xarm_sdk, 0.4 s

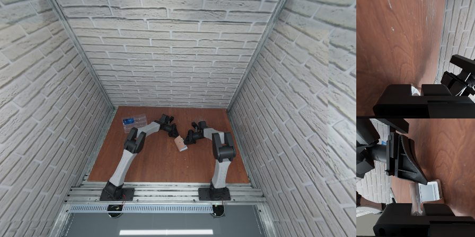R 329 -118 61, 7 85 -52, 10 -52 -85, 0. L 402 -87 32, -9 -86 -49, -5 -49 87, 0. Camera -118 -52 935, 62 -2 -78, -1 -100 2
right.set_servo_cartesian([328.9, -117.6, 60.6, -121.3, -7.1, -0.3])
right.set_gripper_position(0)
left.set_servo_cartesian([401.8, -87.4, 31.9, 119.6, 0.1, -5.7])
left.set_gripper_position(0)

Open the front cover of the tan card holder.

right.set_servo_cartesian([328.1, -115.2, 62.8, -121.2, -5.8, -3.6])
left.set_servo_cartesian([390.8, -87.6, 17.1, 120.9, 2.2, -6.2])
